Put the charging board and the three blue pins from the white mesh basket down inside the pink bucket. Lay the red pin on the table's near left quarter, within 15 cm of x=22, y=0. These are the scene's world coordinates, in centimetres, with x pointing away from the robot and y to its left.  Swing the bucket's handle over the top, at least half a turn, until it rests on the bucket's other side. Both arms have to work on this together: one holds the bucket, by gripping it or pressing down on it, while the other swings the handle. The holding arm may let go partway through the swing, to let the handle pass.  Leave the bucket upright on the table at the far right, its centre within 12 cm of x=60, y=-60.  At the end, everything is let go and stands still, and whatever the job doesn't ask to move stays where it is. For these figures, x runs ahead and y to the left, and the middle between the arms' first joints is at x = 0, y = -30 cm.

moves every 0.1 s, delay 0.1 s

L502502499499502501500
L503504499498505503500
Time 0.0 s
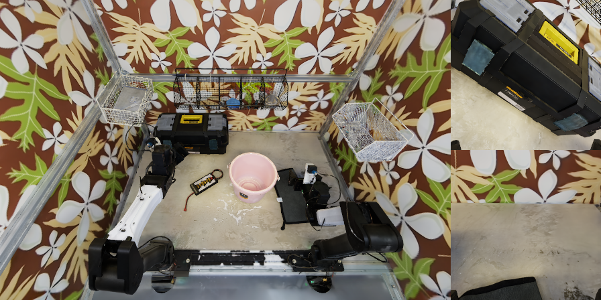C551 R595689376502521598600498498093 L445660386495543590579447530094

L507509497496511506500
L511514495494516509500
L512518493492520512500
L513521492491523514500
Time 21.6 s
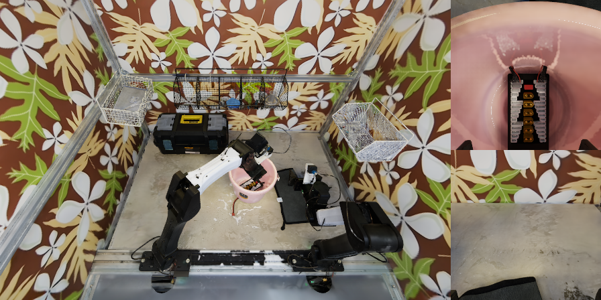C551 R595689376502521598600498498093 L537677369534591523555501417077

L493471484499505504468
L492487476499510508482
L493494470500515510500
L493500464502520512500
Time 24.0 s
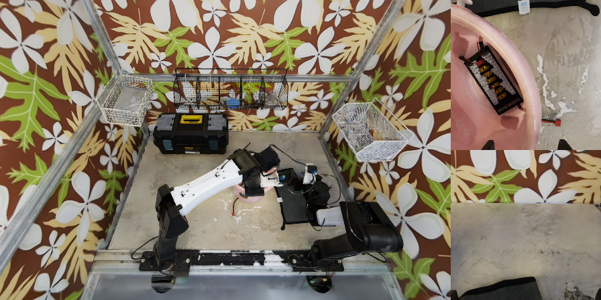C551 R595689376502521598600498498093 L533666340525595518500518402046

L496498498
L497499498
hold
hold
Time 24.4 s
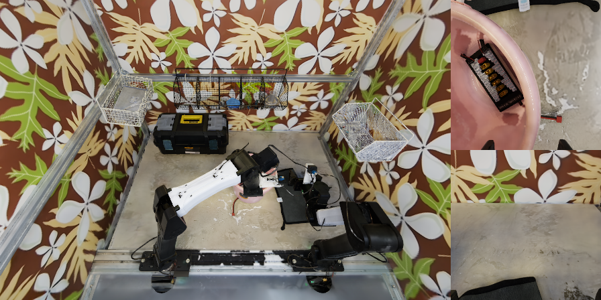C551 R595689376502521598600498498093 L532665340525595519499520402046

hold
hold
L502505501
L503509502
L505515504
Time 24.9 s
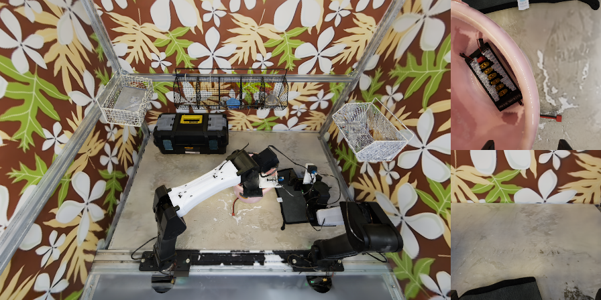C551 R595689376502521598600498498093 L532666339524595518498519402046

L507516505
L508515506
L509513507
L509510507
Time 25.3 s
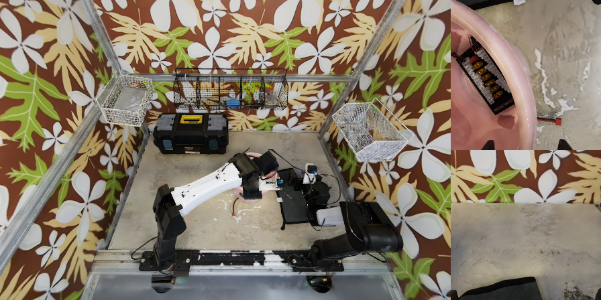C551 R595689376502521598600498498093 L532671340523596518498518402046

L508510507
L508510507
L506509506
L506509506
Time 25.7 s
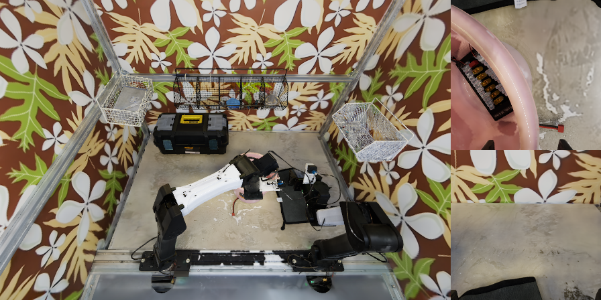C551 R595689376502521598600498498093 L533673340524595518498519402046

L506512506
L505510506
L504509505
L504507504
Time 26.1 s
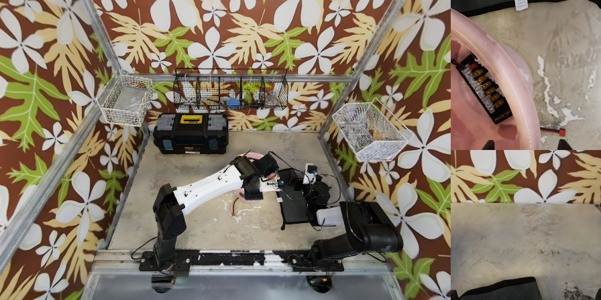C551 R595689376502521598600498498093 L534674341525595519498520402046

L503508504
L503507504
L503507504
L503507503
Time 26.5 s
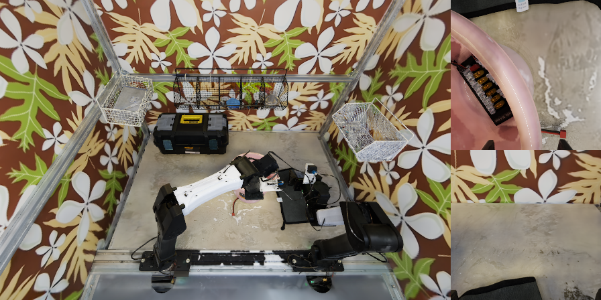C551 R595689376502521598600498498093 L534675341525595519498520402046

L502507502
L502506502
L501504501
hold
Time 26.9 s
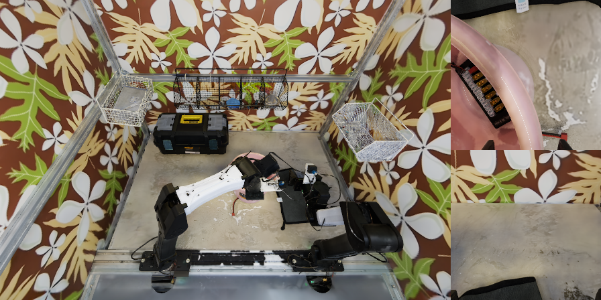C551 R595689376502521598600498498093 L535676341525595519498520402046

hold
hold
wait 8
L500499500500499500460
L499499500500499500460
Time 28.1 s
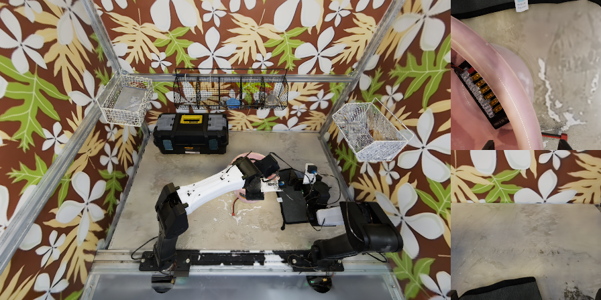C551 R595689376502521598600498498093 L535677341524595518498520402035

L499499500500499500476
L500498501500499500485
L500498501500499500485
L500498501500499500485
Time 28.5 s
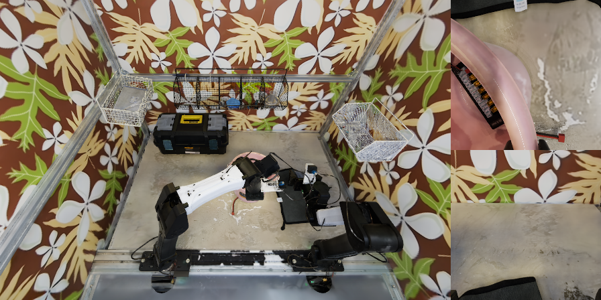C551 R595689376502521598600498498093 L535677341524595518498519402017

hold
L500498501
hold
hold
hold
